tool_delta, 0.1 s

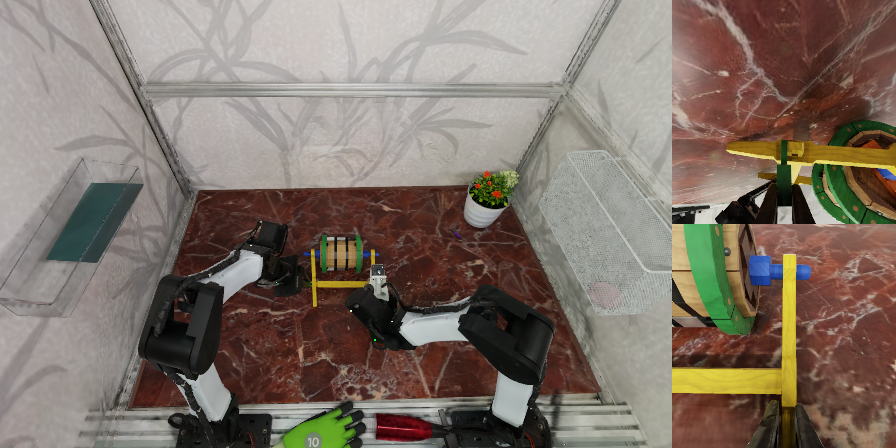R 110 856 450, 1 59 81, 100 -2 1, 10. L -78 825 461, 52 83 20, 1 -24 97, 9. Camera 885, 0 78 63, 100 -1 0

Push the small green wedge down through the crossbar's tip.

R499497500502500500492 L480524495490494508493
